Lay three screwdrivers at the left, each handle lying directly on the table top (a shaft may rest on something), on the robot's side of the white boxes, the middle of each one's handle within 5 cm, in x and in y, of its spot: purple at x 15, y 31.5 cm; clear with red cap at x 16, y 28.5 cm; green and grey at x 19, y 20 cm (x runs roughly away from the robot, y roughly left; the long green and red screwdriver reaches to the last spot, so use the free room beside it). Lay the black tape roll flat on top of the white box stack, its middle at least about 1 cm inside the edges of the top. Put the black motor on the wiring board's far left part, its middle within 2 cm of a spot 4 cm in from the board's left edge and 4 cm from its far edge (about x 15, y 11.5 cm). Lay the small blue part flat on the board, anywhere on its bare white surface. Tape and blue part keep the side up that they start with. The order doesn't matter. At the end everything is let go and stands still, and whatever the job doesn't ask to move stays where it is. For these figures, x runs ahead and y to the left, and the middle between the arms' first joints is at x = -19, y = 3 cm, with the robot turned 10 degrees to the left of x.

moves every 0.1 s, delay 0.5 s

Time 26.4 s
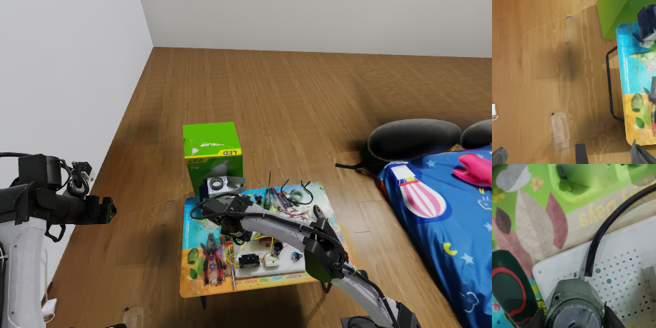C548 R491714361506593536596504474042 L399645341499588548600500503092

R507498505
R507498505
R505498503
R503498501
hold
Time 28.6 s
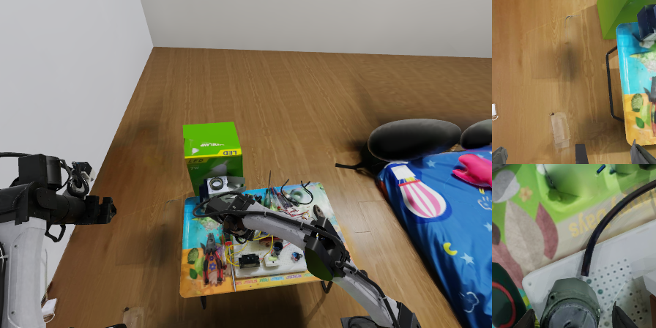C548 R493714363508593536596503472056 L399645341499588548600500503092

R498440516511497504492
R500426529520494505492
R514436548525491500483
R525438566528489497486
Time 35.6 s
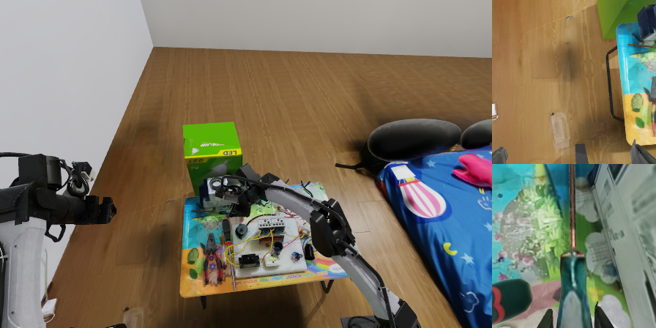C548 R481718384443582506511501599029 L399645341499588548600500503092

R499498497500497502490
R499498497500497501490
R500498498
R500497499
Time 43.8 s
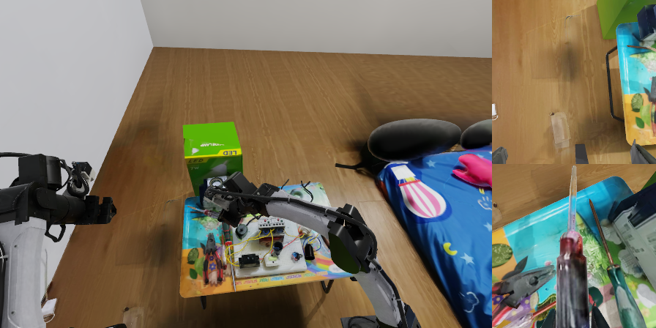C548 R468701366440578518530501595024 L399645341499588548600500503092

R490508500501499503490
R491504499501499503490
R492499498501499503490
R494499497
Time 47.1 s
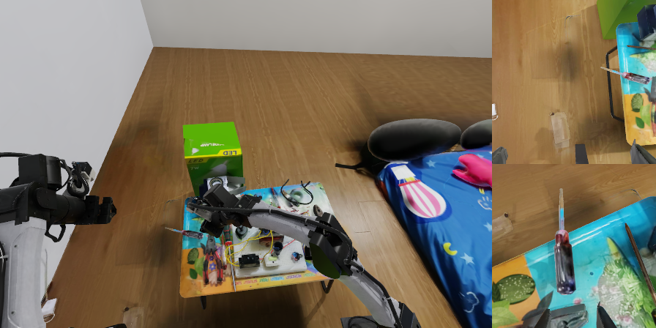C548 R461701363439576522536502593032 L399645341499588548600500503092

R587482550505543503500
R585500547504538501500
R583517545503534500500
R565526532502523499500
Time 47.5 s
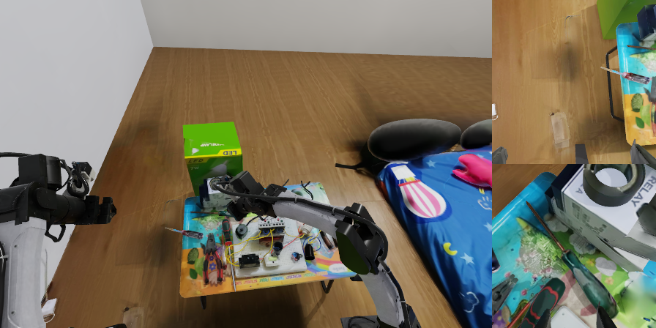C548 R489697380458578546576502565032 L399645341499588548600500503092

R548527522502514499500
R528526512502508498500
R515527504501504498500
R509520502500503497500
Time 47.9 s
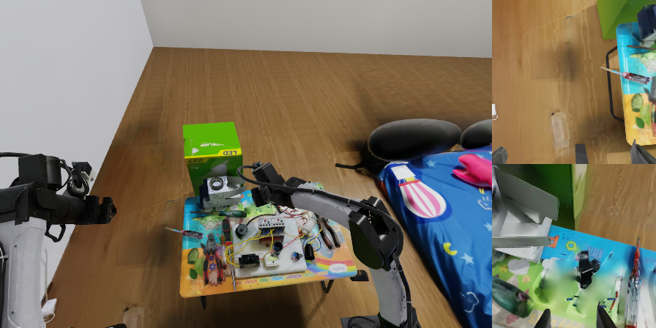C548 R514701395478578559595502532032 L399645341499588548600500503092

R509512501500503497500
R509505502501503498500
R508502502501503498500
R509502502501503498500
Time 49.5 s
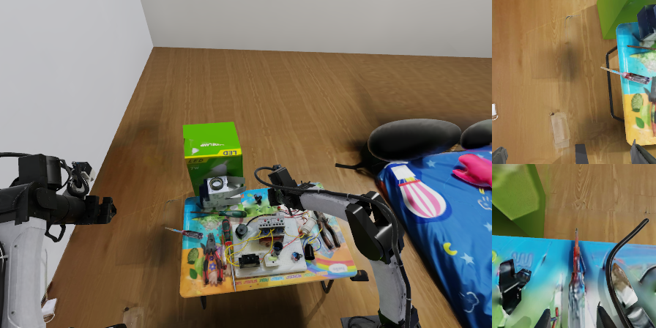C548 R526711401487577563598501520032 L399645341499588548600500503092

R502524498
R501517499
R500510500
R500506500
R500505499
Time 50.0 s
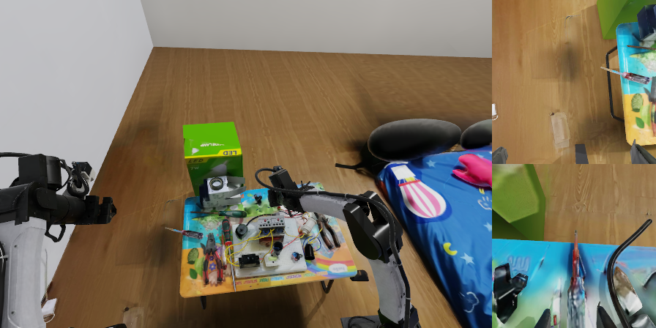C548 R526716402486576564598501520032 L399645341499588548600500503092

R500505499
R500505499
R500505499
R500504499
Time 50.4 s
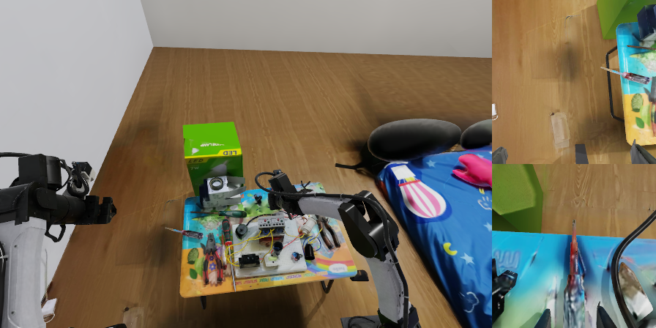C548 R527719402486576564598501520032 L399645341499588548600500503092

R500503499
hold
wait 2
R500501500500500500468
R500501500500500500468
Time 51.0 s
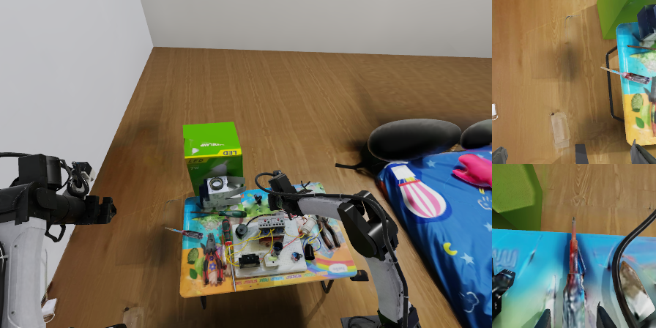C548 R527720402487576563598501520032 L399645341499588548600500503092

R500501500500500500484
R499500500500500500484
R499501500500500500484
R498474502502500501490
R497448505504500503490
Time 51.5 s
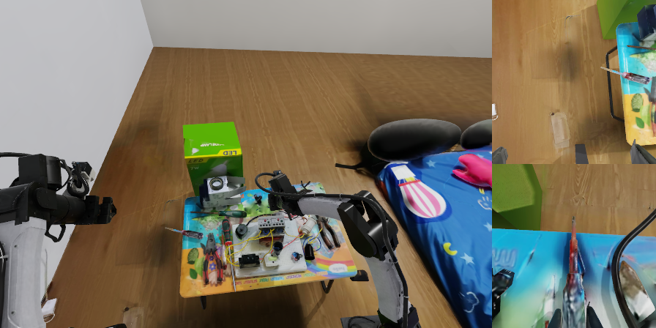C548 R527720402487576563598501520016 L399645341499588548600500503092

R489423499505497503490
R478399497508494505490
R458387493512486508490
R440389485513478509490
R425420473510469507490
R418448468507464504490
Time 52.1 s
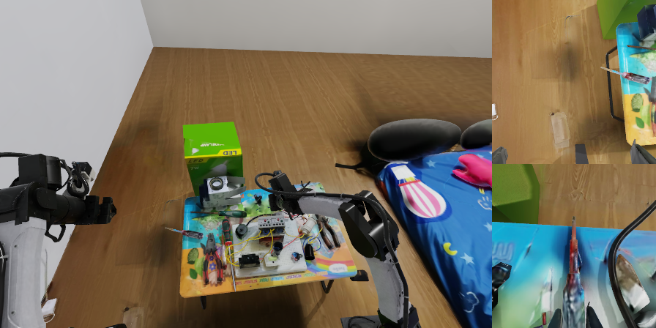C548 R529718399490580559598498520016 L399645341499588548600500503092

R416464464506460503490
R412471464507458504490
R411486463506457504490
R410496463505456504490
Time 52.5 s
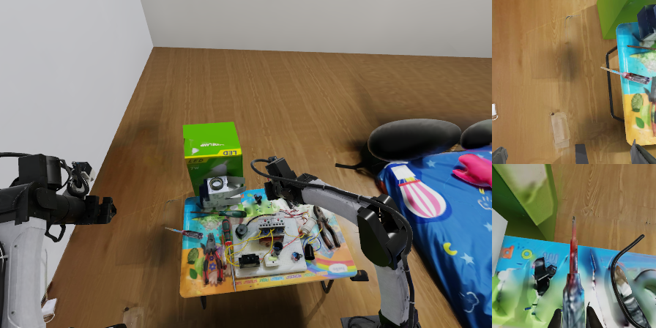C548 R516692396477575562594500535016 L399645341499588548600500503092

R411506464505457505490
R414512465505459506490
R422525469504464506490
R428534473504468507490
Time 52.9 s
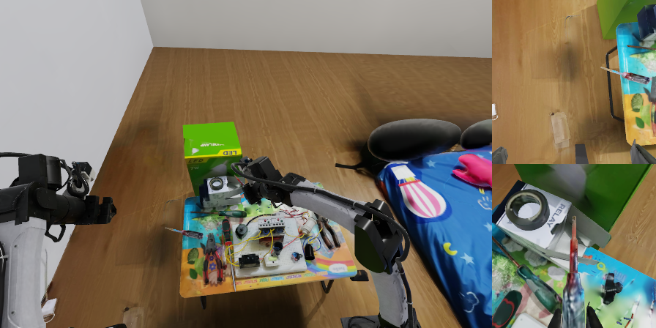C548 R491686386452571551573500568016 L399645341499588548600500503092

R446537481503476506490
R460536487502484505490
R475525491502490504490
R483515493502493504490
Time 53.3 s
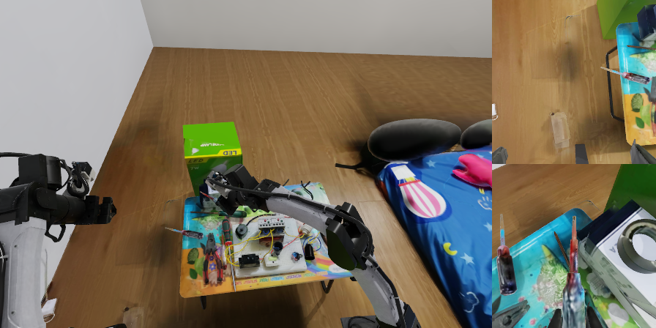C548 R465696378434569530542501591016 L399645341499588548600500503092

R486503492502495504490
R488500492501496504490
R490499490500496502490
R492500489499496501490
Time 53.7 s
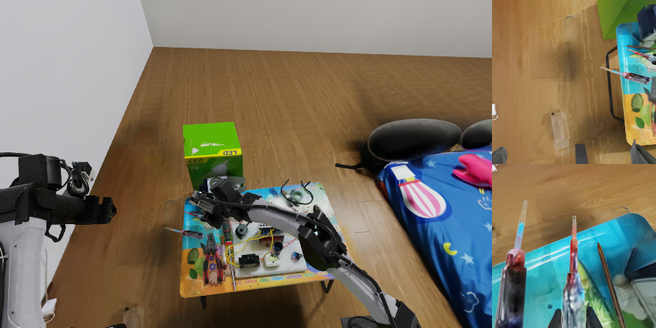C548 R454716375429568519527501596016 L399645341499588548600500503092

R493500489499496501490
R493498489499496501490
R493498489499496501490
R493498489499496501490
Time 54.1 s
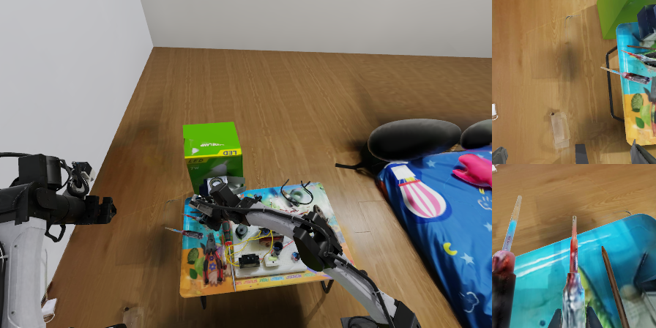C548 R452718376427566519526500597016 L399645341499588548600500503092

R493498490500497501490
R494498492
R496498495
hold
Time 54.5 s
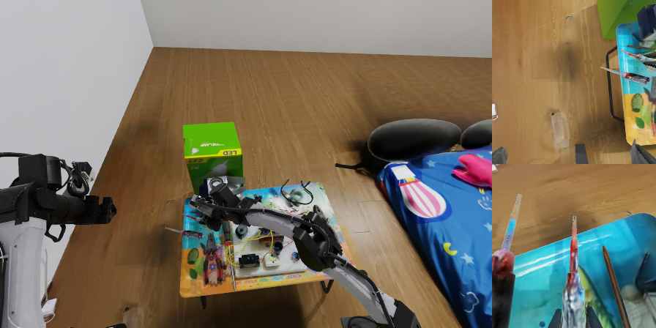C548 R452718376427566519525500597016 L399645341499588548600500503092

R501498503
R502498504
R502499504
R502499503
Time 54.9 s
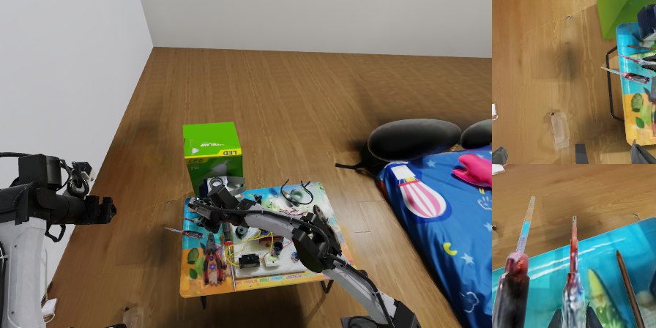C548 R450718372426565516522501598016 L399645341499588548600500503092

R502499503
R502499503
R502500503
R502499502
hold
R501499501500500500514
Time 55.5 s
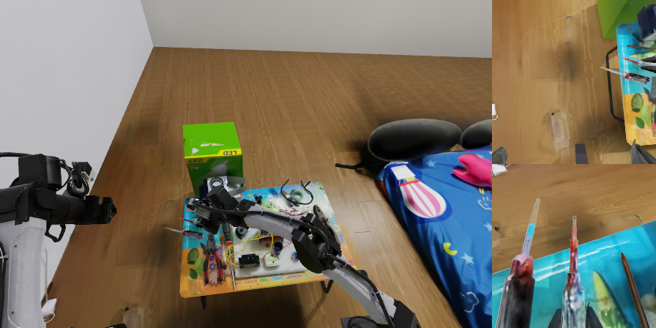C548 R450718372426565516522501598016 L399645341499588548600500503092

R501499501500500500508
R500499500500500500505
hold
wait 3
R499473501501500502500
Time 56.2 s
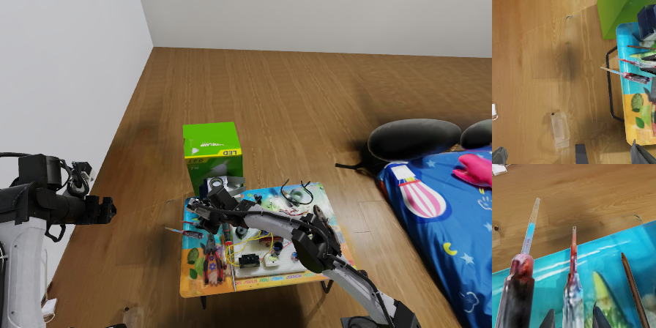C548 R450718372426565516522501598024 L399645341499588548600500503092

R498448502503500504500
R508429500503500504500
R517408499505500507500
R528397498506500508519
R537404495505500507519
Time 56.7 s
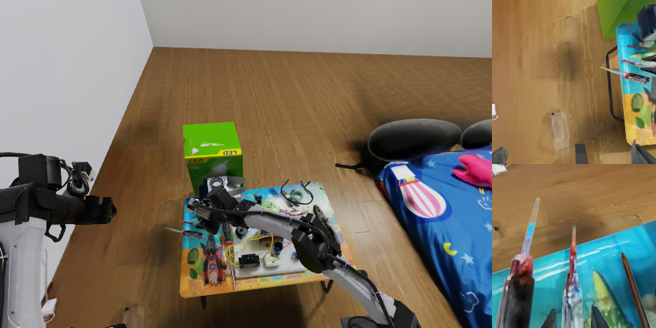C548 R450719372427566515522501598024 L399645341499588548600500503092

R539425492503500504531
R537444490502499503522
R529468490500498501516
R523484492498498499507
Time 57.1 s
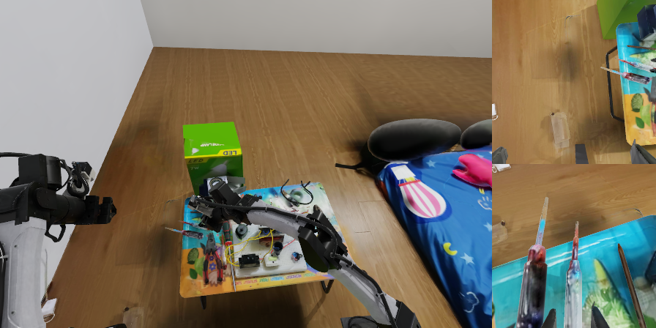C548 R456704370427567516522501597033 L399645341499588548600500503092

R514490494
R507490496
R502484497501499503500
R501481497502499503500
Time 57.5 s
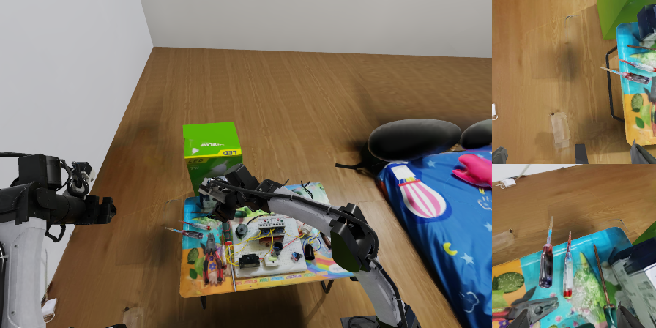C548 R467686369426565518523500597065 L399645341499588548600500503092

R501480498502499503500
R501479498502499504500
R500482498502499503500
R500488499
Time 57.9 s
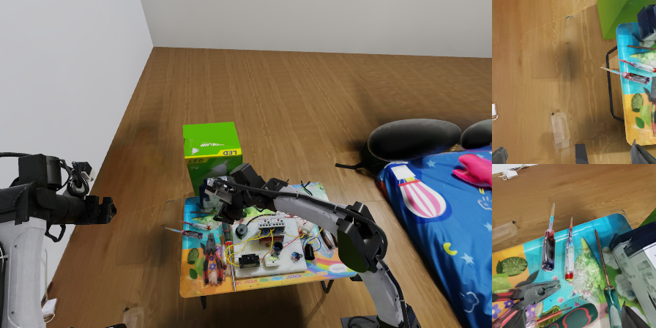C548 R472688368428568515523502597070 L399645341499588548600500503092

R500497500
hold
hold
hold
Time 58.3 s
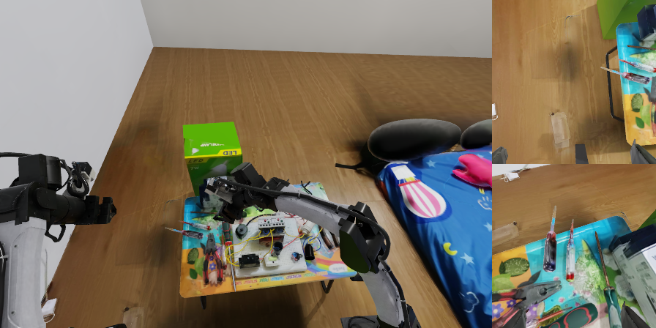C548 R472685368427567516522501598070 L399645341499588548600500503092

hold
hold
hold
hold
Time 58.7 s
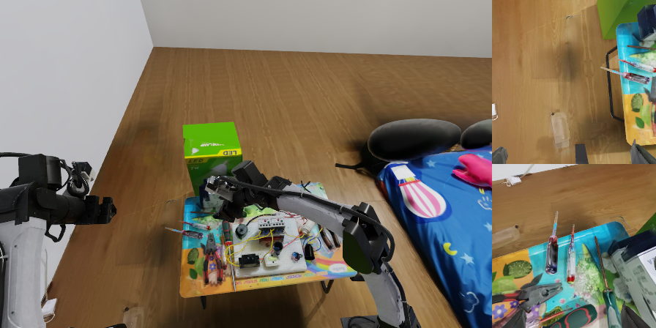C548 R472683367426566516522501598070 L399645341499588548600500503092

hold
hold
hold
hold
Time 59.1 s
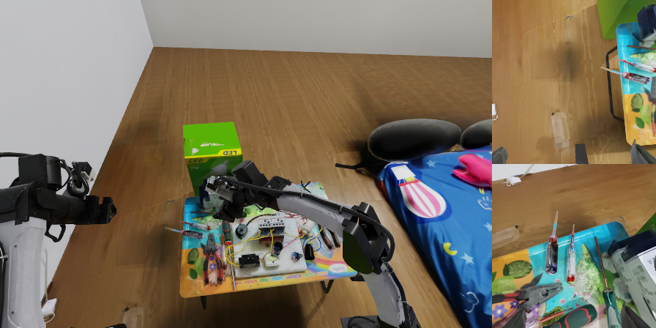C548 R472683367426566516522501598070 L399645341499588548600500503092

hold
hold
hold
hold
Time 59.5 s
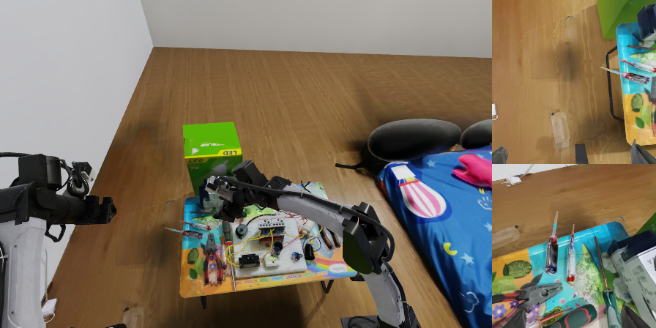C548 R472683367426566516522501598070 L399645341499588548600500503092

hold
hold
hold
hold
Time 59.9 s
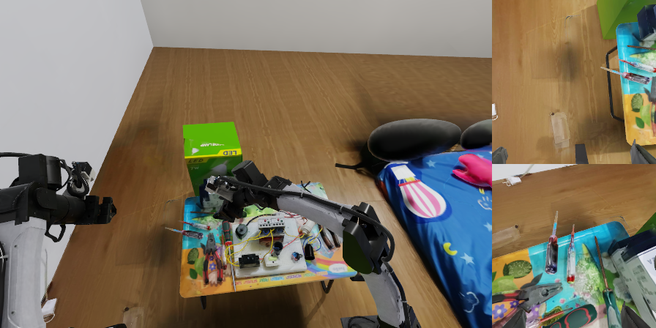C548 R472683367426566516522501598070 L399645341499588548600500503092

done
